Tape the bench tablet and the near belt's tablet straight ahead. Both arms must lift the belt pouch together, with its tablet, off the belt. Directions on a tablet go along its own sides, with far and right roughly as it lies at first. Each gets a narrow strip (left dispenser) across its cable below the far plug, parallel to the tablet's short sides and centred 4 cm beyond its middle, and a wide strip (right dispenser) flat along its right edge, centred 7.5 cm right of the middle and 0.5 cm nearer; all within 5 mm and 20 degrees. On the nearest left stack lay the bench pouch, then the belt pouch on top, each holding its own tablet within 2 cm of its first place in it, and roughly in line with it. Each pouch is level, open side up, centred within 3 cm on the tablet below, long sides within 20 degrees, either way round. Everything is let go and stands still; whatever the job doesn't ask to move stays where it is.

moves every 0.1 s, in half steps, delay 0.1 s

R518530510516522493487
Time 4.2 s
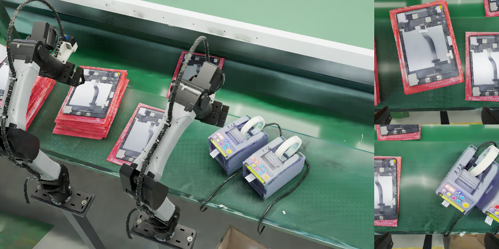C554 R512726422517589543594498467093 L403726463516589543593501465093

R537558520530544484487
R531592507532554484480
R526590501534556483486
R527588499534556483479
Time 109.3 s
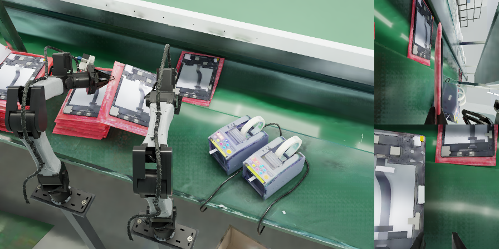C554 R477754460493578562597519486029 L428758492588532536535406497003

R430514571504504527500 L438508503485512493497
R432516572504504527500 L438504501485512493497
R431518574504504527500 L441502498483512492497
R433522576505502526504 L443498498484512490497
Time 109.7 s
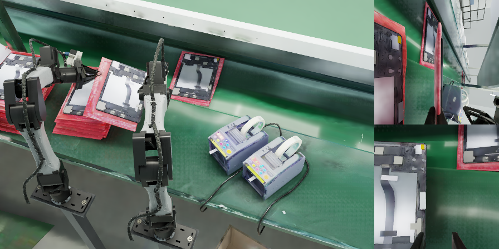C554 R467756470484575564594531486029 L414759499586535537538408498003

R435526576505502526500 L446496495482512490497
R435530576505502526505 L448494495482512488497
R435532576504502527500 L449492498482510486497
R435532576504502527500 L458490495483508484497
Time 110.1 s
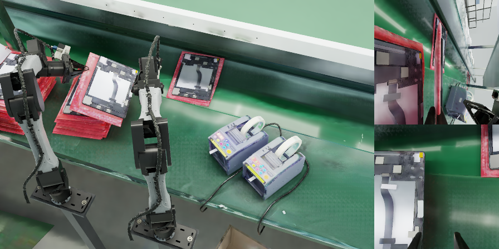C554 R457759480476572565590542487033 L401759506585539537543410497003

R435532576504502527500 L465490493481506482497
R435532574503502525506 L476488489482506480497
R433534574503502525506 L482488490482506480497
R436540570502500521505 L490488490486504481497
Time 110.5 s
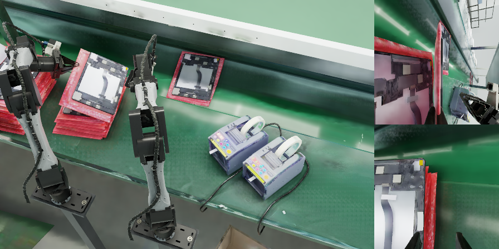C554 R448763491468568566585552487038 L392759511584541536544410497004

R439548565500500518500 L491488492490504481497
R458540544498500512500 L501488486490504481497
R476530526498500508500 L505488485491504484497
R489518512 L508492479489502483497
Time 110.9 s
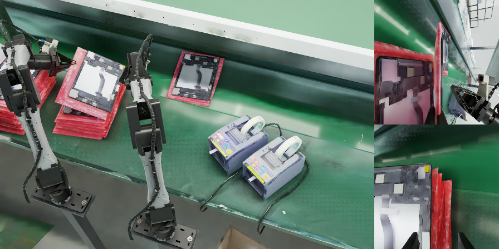C554 R440768499463565566581558488041 L390759513584540536544410498004

R492514509 L510492480491502484497
R494516509 L510492480491502484497
R494516507 L510492480489502483497
R494516507 L510494480489502483497
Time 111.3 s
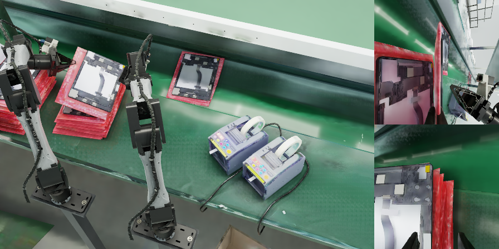C554 R440768500462565566580559488041 L389759513585540536543410498004

R494518507 L510492480489502483497
R494518507 L510492480489502483497
R494518507 L510494480489502483497
R494518507 L511494478489504483497
R494518507 L511494478489504483497
R495518505 L511494478489502483497
R495518503 L510494480489502483497
R498510502 L510494480489502485497
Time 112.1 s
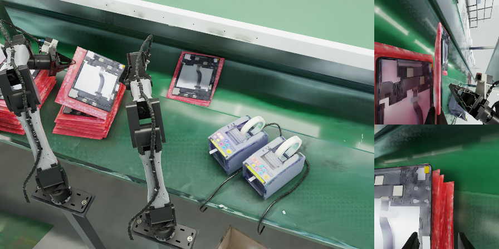C554 R440769501462564566579559488041 L389758513585540536543410497004

R498504502 L511494478489502485497
R498504500 L511494478489502483497
R498504500 L511494478489502483497
R498504500 L511494478489504485497
R498504500 L511494478489504485497
R498504500 L511494478489502485497
R498504500 L510494480489502485497
R498504500 L510494480489502485497
R498504500 L511494478489502485497
R498504500 L511494478489502485497
R493510503 L516496475489504485497
R489514506502500500500 L521496470489504485497
R486516509 L523500466489502485497
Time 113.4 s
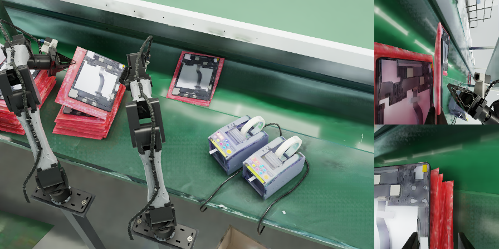C554 R439770501462565566579560488041 L389758513585539536543410497004

R485516511504500501500 L528502463489502485497
R487516512506500501500 L525496466492504488497
R489516512506500501500 L522486474496504491497
R491516512506500499500 L517490475496504491497
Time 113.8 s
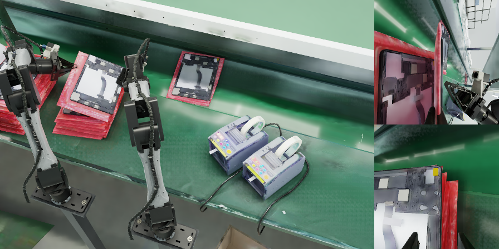C554 R436772502460563567579561490041 L390762511586538535540408501004

R490520510 L517494475496504491497
R490524508504500499500 L517496477495504493497
R490524508 L517496477497504493497
R496516507 L515494477497504495497
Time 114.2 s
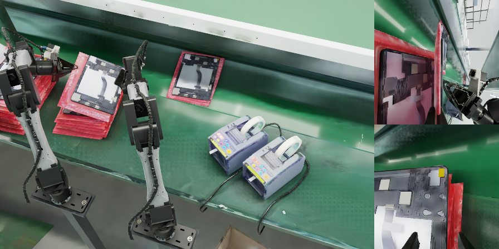C554 R433775504459561568579561492041 L391763511586536536539408501004

R502512502 L515492477497504495497
R506508501 L515490479496504497497
R506506501 L515490479496506497497
R508508500 L513488478496506497497
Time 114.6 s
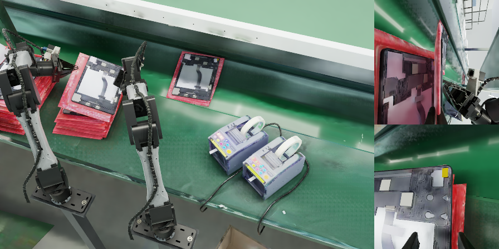C554 R432776505458560568578562493041 L391764511586536536538407501004

R508508500 L513488478496504497497
R506508499 L513488478496504497497
R506508499 L515488479496506497497
R506508499 L513488478496506497497
R506508499 L513488476496506497497
R506508499 L513488478496504497497
R507508497 L515488479496506497497
R505508497 L515488479496506497498
R502508500499500496500 L515488479496506497497
R498508502498500491500 L515488479496504497497
R493508505497500487500 L513488478496504497497
R491504506495500485500 L511490478
R491500502497500487500 L511490478
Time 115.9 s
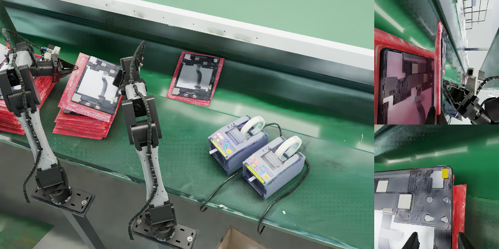C554 R431776506460561568580560492041 L391764511586535536538407501003

R498500500496500489500 L513490478
R500500498497498493500 L511490478
R500500498499498496500 L511490478496504497498
L511490478496504497498
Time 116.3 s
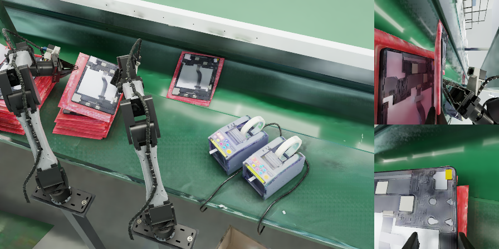C554 R430776506463564568581558491041 L391764511586535536538407501003

L513490478496504497498
L513490478496504497498
L513490478496504497498
L510490480496504497498
L510490480496504497498
L510492480
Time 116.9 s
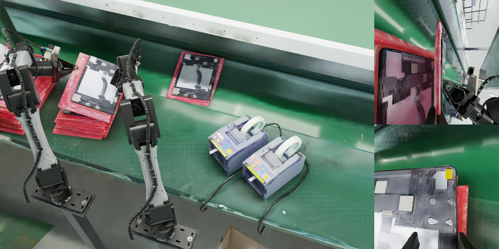C554 R430776506463564567582557492041 L391764511587535536538407501003

L510492482
L510492482
L508492481
R500496502 L508494481
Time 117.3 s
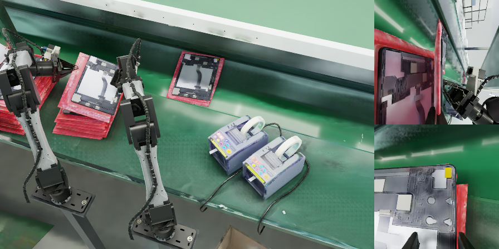C554 R430777506463564567582556492041 L391763510587535535538407500003

L508494481
L510494484
L510494484
L510494484494502499498
L508494483494502499498
L508494483495502497498
L508494483495502497498
R502498498502502498500 L507494485494502499498
R505498497 L507496487494502501498
R505496497 L504496491495502503498
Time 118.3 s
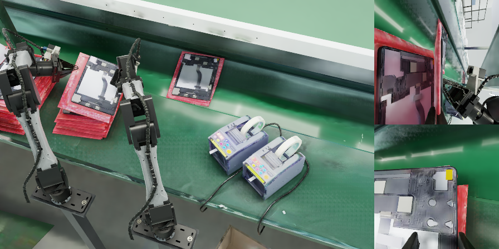C554 R430776506463564567582556492041 L391763510587535535538407500003

R503496496 L503496495495502503497
R503496496 L503496495495502503497
R503496496 L503496495
R503496496 L502498492
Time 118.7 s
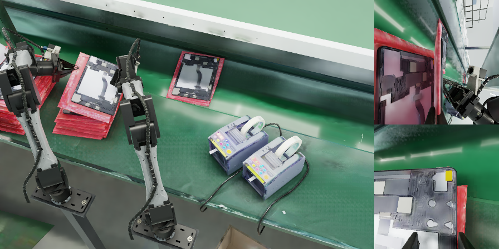C554 R431777506464564567583556491041 L391763510587536535538408500003

R503494496 L502498492
R501496496 L504498493
R501494496 L504498493
R501494496 L504498493
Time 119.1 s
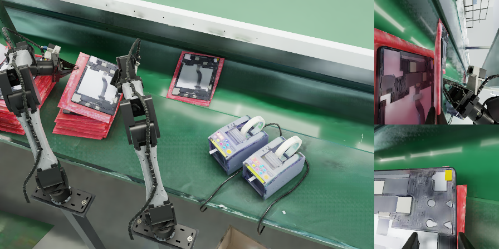C554 R431777506464564567583556491041 L391763510586536535539408500003

R501494496 L504498493
R501494496 L504498493
R501492496 L504498493
R501492496 L502498492
R501492496 L502496492
R501492496 L504496493
R502488498504500503500 L504496493
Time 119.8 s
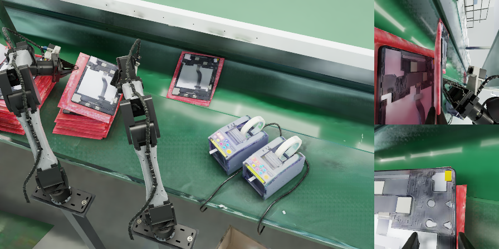C554 R431777506464564568583556491041 L391763510586537535539408500003

R502486498503500507500 L504496493
R502486498503500507500 L504496493
R500486498503500507500 L504496493
R500490498501502504500 L504496493
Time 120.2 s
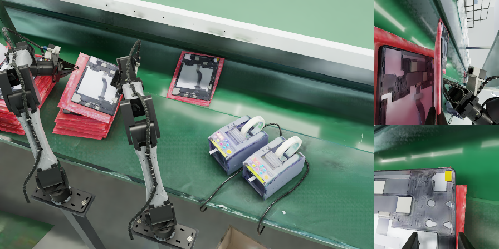C554 R431777506464563568583556492041 L391763510586537535539408501003

R498492498498502502500 L503496495
R500492498 L503496495
R500492498 L503496495
R500492500 L503496495
R500492500 L503496495
R500492500 L503496495
R500490500 L503496495
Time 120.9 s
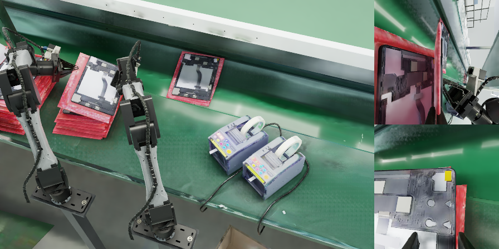C554 R431777506464563569582556492041 L391763510586537535539408501003

R500492500 L503498495
R500492500 L503498495
R500492500 L503500495
R500492500 L503500495
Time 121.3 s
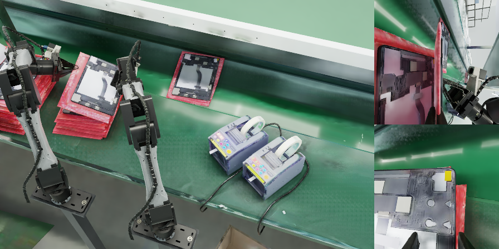C554 R431777506464563568582556492041 L391763510586538534540408500003

R500492500 L503500495
R500492500 L503500495
R500492500 L503500496
R500492500 L503500496
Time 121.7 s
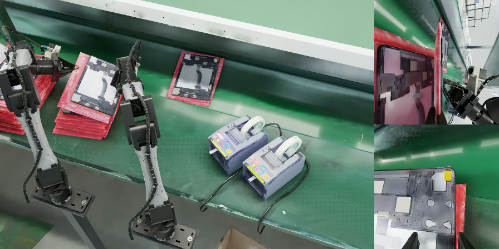C554 R431777505464564568582556491041 L391763510586538534540408500003

R500492502 L503500496
R500492502 L503502496
R500492502 L503502496
R500492502 L503502496
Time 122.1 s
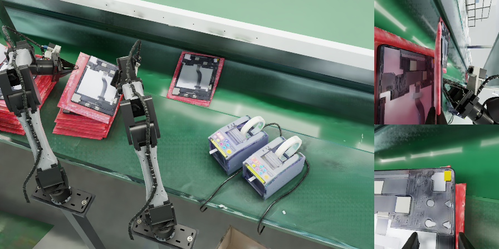C554 R431777505464564568582556491041 L391763510586538534540408500003

R500494502501500504500 L506510499
R500496500503502505500 L507520504
L505520503
L504520501
L502516500
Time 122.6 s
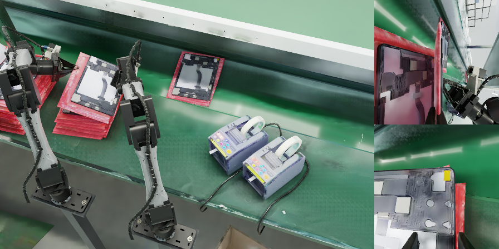C554 R431777505464564568582557490041 L392763510586538534540408500003

R500496500 L500512500
R500496500 L500512500
R500496500 L502512500
R500496500 L502512500
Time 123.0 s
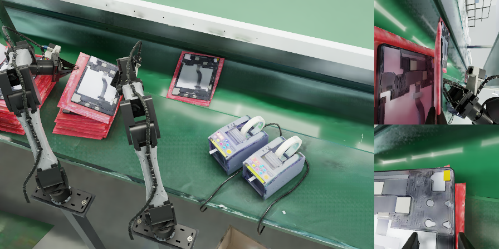C554 R431777505464563568581557490041 L392763510586538534540408500003

L502512500
R500496500 L502512500
R500496500 L502512500
L502512500
L500512500
L500512500
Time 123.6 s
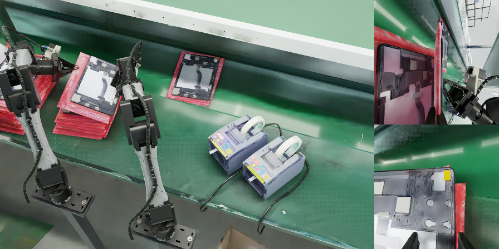C554 R431777505464563569581558490041 L392763510586538534540408500003

L500512500
L500512500
L500512500
L500512500
R498498500 L502512500
R498494502 L502512500
R486488499502496502500 L502514500
R472480496503490507500 L506516501
R457472493504486509500 L508518502496500499497
R445464490506482511500 L510518502
R438460485506482511500 L510516502
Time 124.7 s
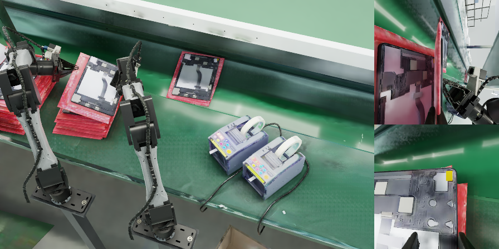C554 R431777505463562569581558491041 L392763510586537534540408500004

R430456481507482514500 L510516502498502500497
R429454479507482514500 L510516502
R431456477506482511500 L510516502
R433458478506484511500 L510516502
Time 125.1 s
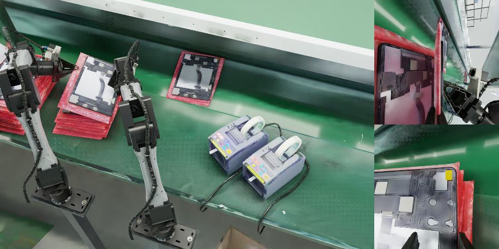C554 R428775504462562569581558492041 L392763510586537534539408500004

R432458475506484511500 L510516502
R441466479506486509500 L510516502
R444468484506486511500 L510516502
R446468487506484509500 L510516502
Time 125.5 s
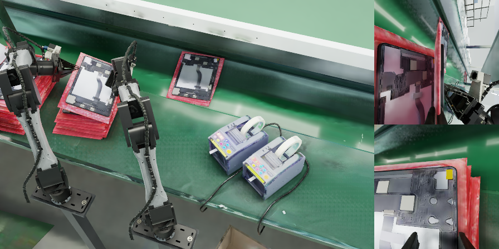C554 R426774503461562569581559492042 L392763510586537534539408500004

R446468487506484511500 L510516502
R461478490505490507500 L506514501
R477486495502494502500 L502512500
R492496498500498500500 L500510500496500499497
R508506502498502498500 L496508499
R509506504 L496506499
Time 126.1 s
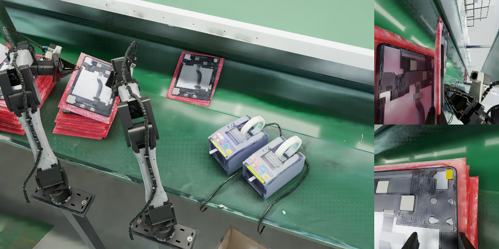C554 R427774502462562569581558492042 L392763510587537534539408500004

R511506506 L496506499
R507504506 L496504499
R501504504 L496504499
R501504504 L494504501
R501504504 L494504501
R501504504 L494502501
R501504504 L494502501
R501504504 L494502501
R501504504 L494502501
R501502504 L494502501
R501502504 L494502501
R501502504 L494502501
R499502504 L494500499
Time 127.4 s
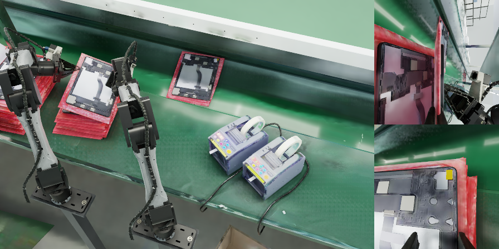C554 R427774502463562569581558491042 L392764510587536533538408500004

R499502504 L494500499
R499504504 L496500499
R499504504 L496502499
R499504504 L496502499
R499504504 L498498502508498502514
R499504504 L499496504516500499505
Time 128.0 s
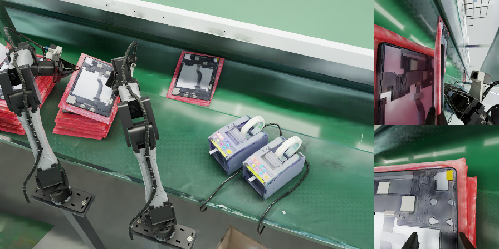C554 R427774503463562569581558491042 L392764510587536533539408500005

R499504504 L500498500512500502505
R498506502 L501492496507500506500
R496506501 L498492498506498511508
R496506501 L498492502507498518507
